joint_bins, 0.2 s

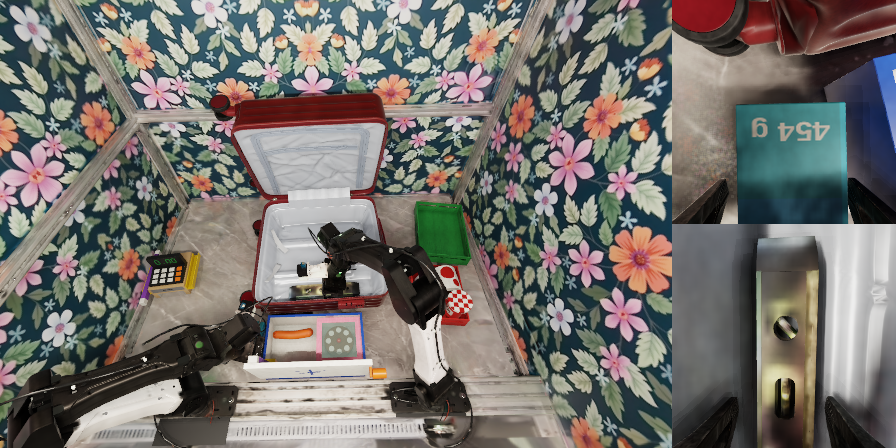R joints 34 116 84 -51 -19 -56, 303 -34 46, -10 34 -93, 99 4 -10, 65. L joints -55 50 24 -45 -16 -39, 139 189 47, 40 -10 -91, -23 -97 0, 83. Camera -135 -72 897, 64 0 -77, -2 -100 -2

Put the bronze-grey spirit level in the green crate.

128 128 128 128 128 128 178 130 128 128 129 129 129 226
